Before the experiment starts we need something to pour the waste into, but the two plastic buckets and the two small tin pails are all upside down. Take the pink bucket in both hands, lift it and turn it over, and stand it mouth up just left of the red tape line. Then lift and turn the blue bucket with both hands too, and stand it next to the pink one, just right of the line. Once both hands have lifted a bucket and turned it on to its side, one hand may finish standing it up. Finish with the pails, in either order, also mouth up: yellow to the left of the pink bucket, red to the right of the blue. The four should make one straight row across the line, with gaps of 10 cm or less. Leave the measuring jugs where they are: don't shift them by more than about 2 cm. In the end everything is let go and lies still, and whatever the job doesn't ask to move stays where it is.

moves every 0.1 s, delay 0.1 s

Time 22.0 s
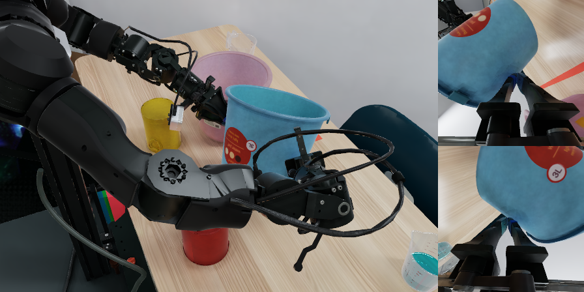C545 R538637375505557582470423556000e484591326 L512645411577537449483590539000e423613458

R502544531496496482500 L523521477510494488500
R493546533498496488500 L518522478507497490500
R487542534500495492500 L515518478504499490500
R481536534501494496500 L512511477501502491500e520502480
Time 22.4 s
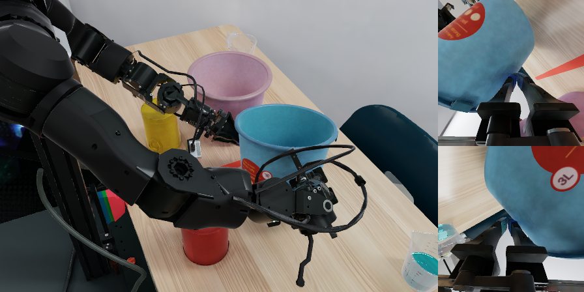C545 R547652377528561574456440567000e484596331 L520660413587539470483581556000e429617449

R478530534502493499500 L509506475498504493500e519499484
R480520530503492500500 L509494478498505493500
R479514526502491502500 L506491480497505495500
R482510518501493503500 L502490486497504496500
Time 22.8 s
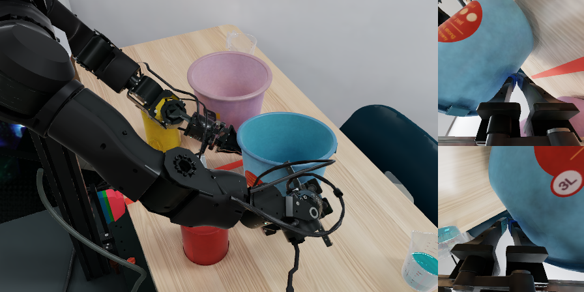C545 R549660378536560571456444570000e484600335 L521667414590538476483579559000e433618444

R488506511500495503500 L500490492498503497500
R494503505500497502500 L499492498498501498500
R500501499499499501500 L498495505499500499500
R502499498 L497498507500499500500
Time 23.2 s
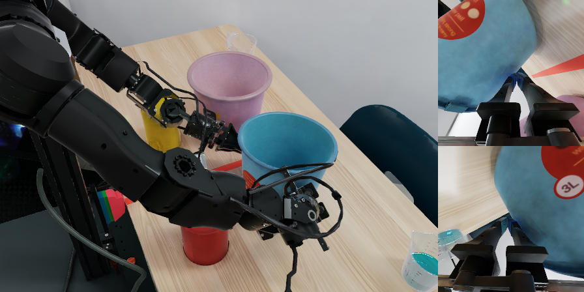C545 R547663377534563570456445571000e484600336 L521667415590537476484579559000e433618445

R503499499500500500500 L497500508501498501500
R503499500 L498501504
R500499502 L498501502
R500499504 L498501502
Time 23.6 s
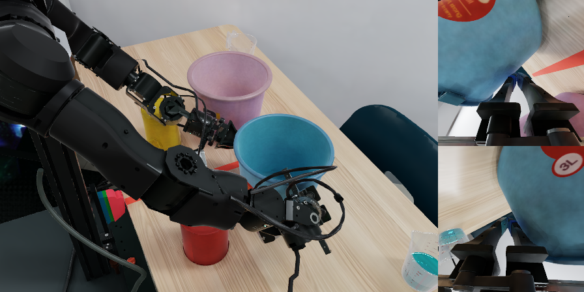C545 R547663375533564569456446572000e484600337 L521665416590536476484579559000e432617446

R500500503 L498502502
R500500502 L498502503
R500500503 L498502502
R500500503 L498502503
R500500503 L498502502
R500500503 L498502502
R500500503 L498502502
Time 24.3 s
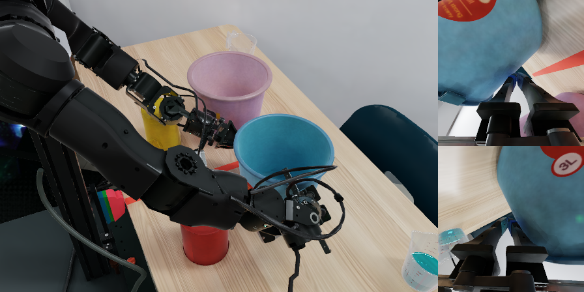C545 R547663375533564569456446572000e484600337 L521665416590536476484579559000e432617446

R499500504 L499502502
R499499505 L498502502
R500500504 L499502502
R500500502 L499502502
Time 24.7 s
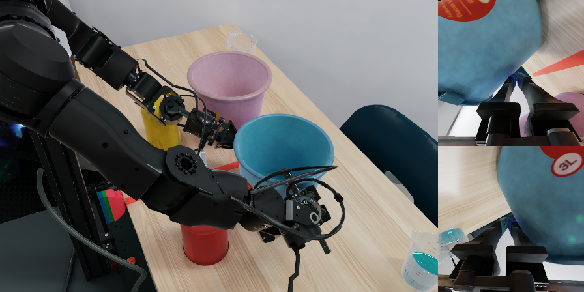C545 R547663375533564569456446571000e484600337 L521665416590536476484579559000e432617446

R500500503
R500499503
R500499503
R500500503
R500500503
R500499503
R499499504
R500499503
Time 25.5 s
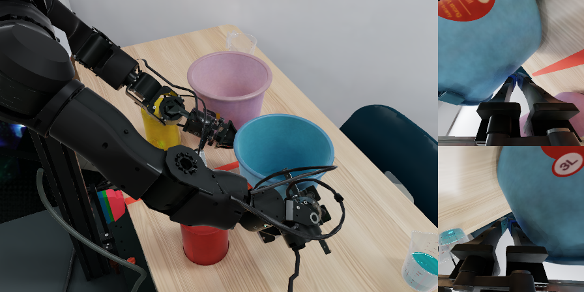C545 R547663375533564569456446572000e484600337 L521665416590536477484579559000e432617446

R500500502
hold
R500500502
R496498498502502503500 L496498499497499500500
R493496494504503505500 L491496499495497500500
R484494483509506511500 L480492496488493500500
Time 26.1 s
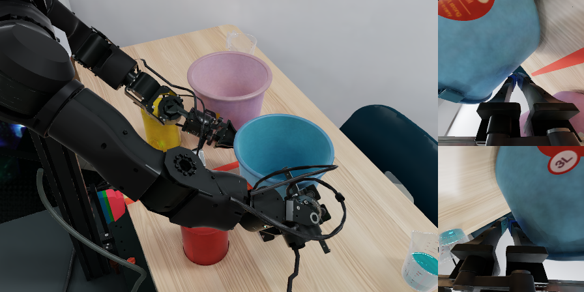C545 R547662375533564570457445571000e484600336 L520666416590536477483579559000e431618446

R476493476513510516500 L473487493482490499500
R470493469516513518500 L465486491478489499500
R465493469519514519500 L462484491475487498500
R461496471520515519514 L460485494474487497514
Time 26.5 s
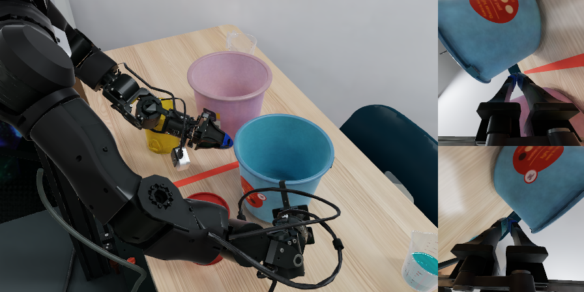C545 R537659364531555578484423561000e476599322 L508661415594531483475591532000e418620449

R460498472521516518508 L460486495473488496508
R457500474521516518519 L460487501474488496518
R456501476521516517514 L460487503474488496514
R455501479521516517527 L459488508474489495527
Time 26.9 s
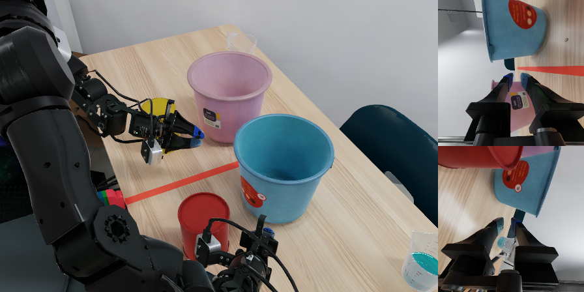C545 R520658352540538584518408533018e463598311 L491656415597521490478597491018e403619449

R455502481521516517519e466504489 L459489511474490495520
R456502485522516517528e464506492 L459491515475491496528
R458502488523518518519 L460491516476491496519e459484490
R459504495522517518528 L462493518477491495527e449486469
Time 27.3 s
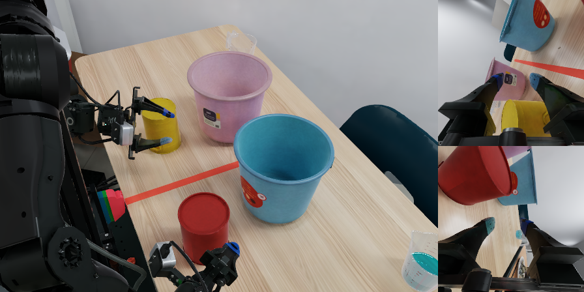C545 R505658345551524583541409502049e452598307 L477653421599515499486589456050e392615451

R462505498522518517519 L463496521476489495519
R466505505524518516523e463513507 L467500521477488495523
R470507509524518516515e462514511 L469503520479488494515
R478506514524520515511 L473508517479487494511e487497473
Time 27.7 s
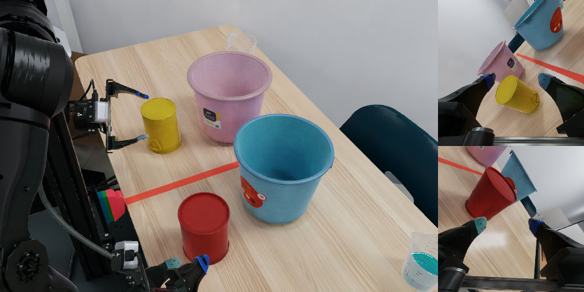C545 R490660343566514574557427463082e439601307 L462651429599508508500569427083e375609441

R482507518524520514500 L477512515479487494505e492501469
R487508523525520513500 L483517513478488493500
R491510525524520512500 L487521512478489493500
R497511527523520511500 L495526509479490493500
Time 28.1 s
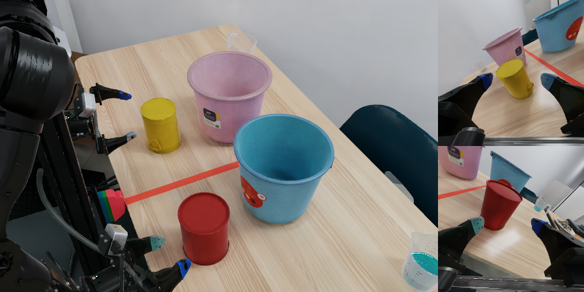C545 R481664350585506553551461423093e427608315 L452656436597504525522537410093e372610430

R502512528523520510500 L501527508480491493500e519518479
R505511525520517507500 L506527506482493495500e520517484
R505512522516514506500 L508525505483494497500
R504509514510510504500 L508517503489497497500
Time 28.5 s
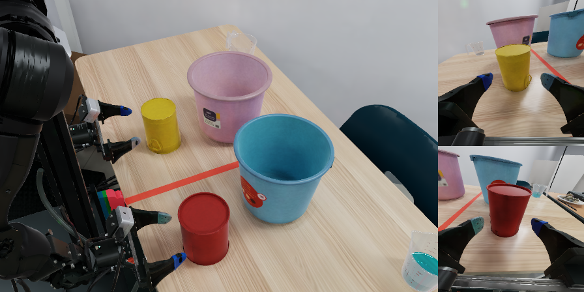C545 R482668360595505531531491405093e422615327 L452667439594505535534509406093e378616424

R503506509507507502500e495507518 L506511501493498498500
R501504503503504501500 L503506500496499499500
L503501499
L502499499
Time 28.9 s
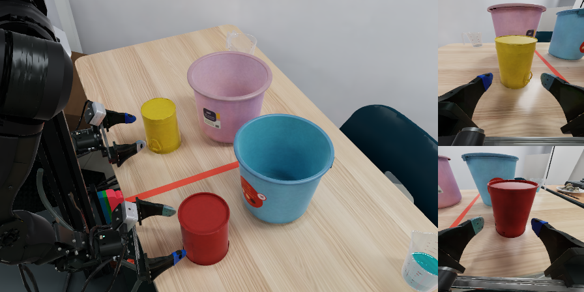C545 R483671364597505524524500403093e420618333 L453671440593507536536500407093e382619423

L502499499
L502499499
L502499499
L502499499
L502499499
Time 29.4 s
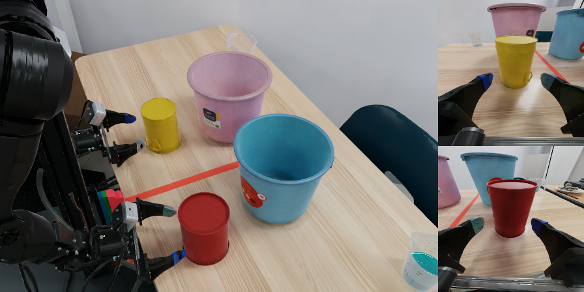C545 R483671364597505523523500403093e420618333 L453671440593507536536500407093e382619423

hold
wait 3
R506505500 L505503499501493498500
R512510501500501500500 L510505499502486497500
R516510502 L514507500502487497500
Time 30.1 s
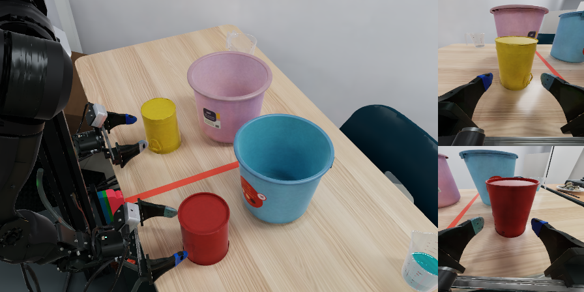C545 R484672364597506524524500403093e422619334 L455671440591504542542499409093e385620421

R514509502 L512507505502491499500
R511506501 L509507506501494500500
R508505501 L507505505
R506504501 L506504504
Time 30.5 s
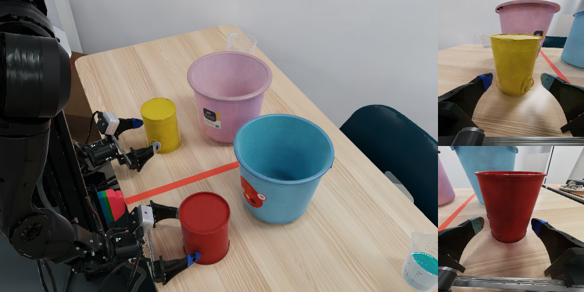C545 R490675365597505523523500403093e426622338 L460674441585501553553499415093e394624416

R506504501 L505503505
R506503501 L506502504
R506502501 L505502504e505502508
R504502500500501500495 L504502503500500500495e505502508
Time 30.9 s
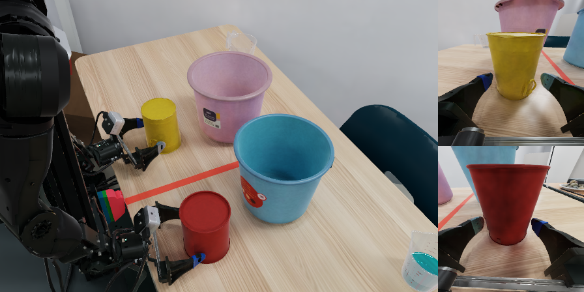C545 R492677365597505523523500403093e429623340 L462674442585501553553500415093e397625417

R503502500500501500495 L505502502502502501495
R501501500500500501495 L502502503501501501492
R500501499500500501506 L500501502501500501492
R500502499 L499500501501500501495
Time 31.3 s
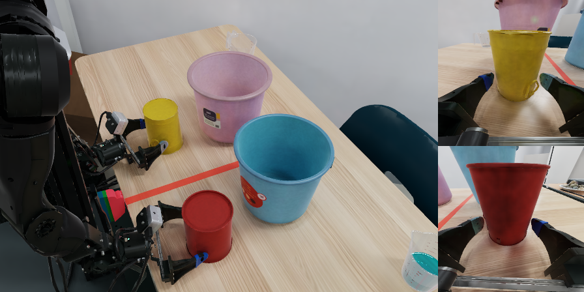C545 R493677366597504523523500403093e430623341 L464675443584501554554498416089e399625419

R500501499 L499500501501500501495
R500501499 L499501501501500501506
hold
hold
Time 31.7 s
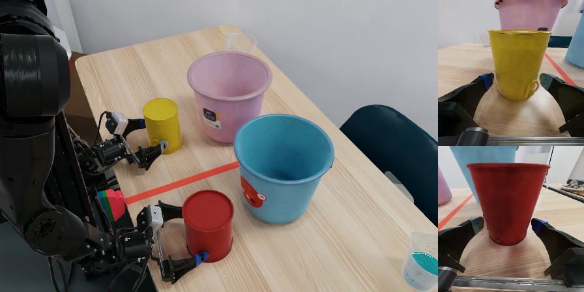C545 R493677366597505523523500403093e430623341 L464675443584501554554499416089e399625419

R500501498
R499501498
hold
R500499500497499500500 L500498501503502502500
R501497500494498500500 L500496500505504504500
R500493499488496500500 L500492501509506506500
R499490498484494499500 L501489498512508508500
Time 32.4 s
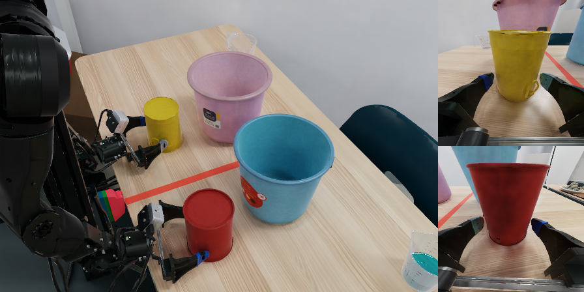C545 R494676366597506524524494403093e429622338 L464674444586502551551506414089e396625421

R499488496482494498500 L499487500514509509500
R501486496482494497500 L498486502514509509500
R503485493481494497500 L496486506516509510500
R504484491479493496500 L495485508518510511500
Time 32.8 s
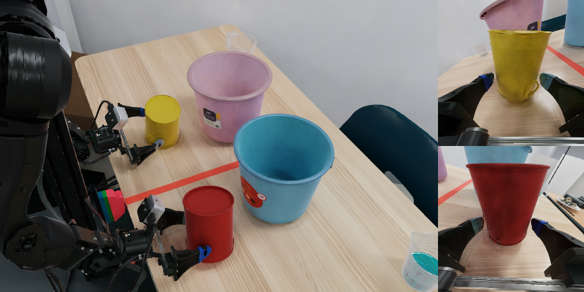C545 R494673364595513528531469410093e427618329 L463671445591507542538531413089e388621427

R508483487477493496500 L493485513520510513500
R510483484475493495500e500483477 L492485516522510514500e479482521
R517482481473493494500e502484480 L494484523524509514500e482481519
R524483476472496494500 L495486531525507515500
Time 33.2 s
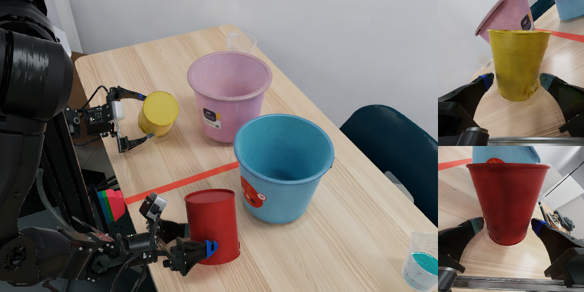C545 R496669358592522532539439431093e429612319 L459667450594516531514562423089e380615438

R534482476470495492500 L500487539527507515500
R538483482471494492500 L505487542527508515500
R545484486471494492500e516498496 L511488546526507515500e501490517
R548487489471494492500e514504502 L516489550527506515500e505495513
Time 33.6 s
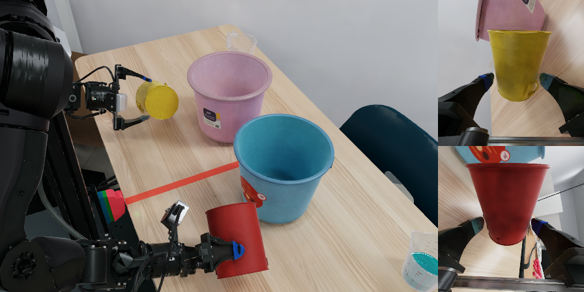C545 R507665348592528526537415462093e435607312 L458665464592527529491585448089e378608448

R555486487471497490500 L519491553527504514500
R557488490469496491500 L523493552527505515500
R555490493469495491500 L526494552528504515500
R552492498470493492500 L528495547528505515500
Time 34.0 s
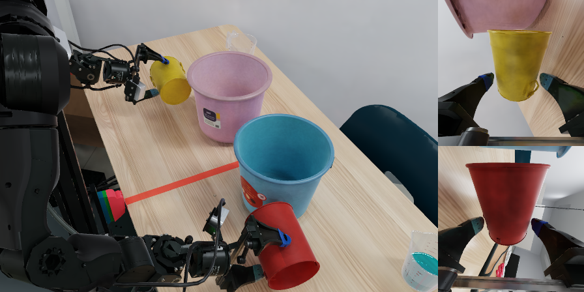C545 R531661344593530520528405511093e446609314 L467663486587536534464593491089e384607456

R547494500470493493500 L529497540527505515500
R545494502470493492500 L529497537526504515500
R536497507472493493500 L527498528524504513500
R528499510474493494500 L526499520523504512500
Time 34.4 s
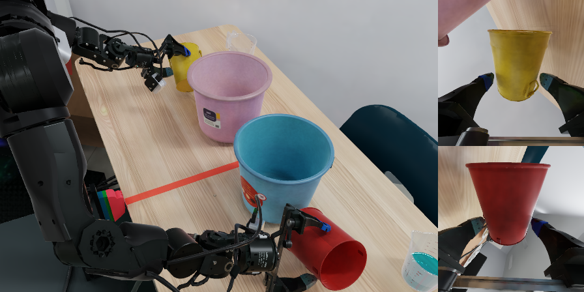C545 R549659344594530517516418555093e459611321 L478662502581541542445578530089e396609461

R520500510477493494500 L522502512520504511500
R516500509480494495500 L519500509518503509500
R512501509481494496500 L515501506516502509500
R510500509481495495500e517494510 L514501504516502509500e520496506
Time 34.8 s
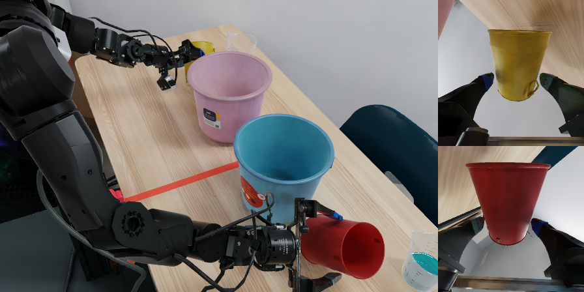C545 R557660348594529517504440580093e467611327 L486663507577540549437556553089e406611462

R508501508481496495500e516493509 L513501502516502509500e519494507
R506502508480495496500 L511502501516503510500
R504502505481497497500 L507501503516501510500
R503503505482498497500 L507502500515501510500
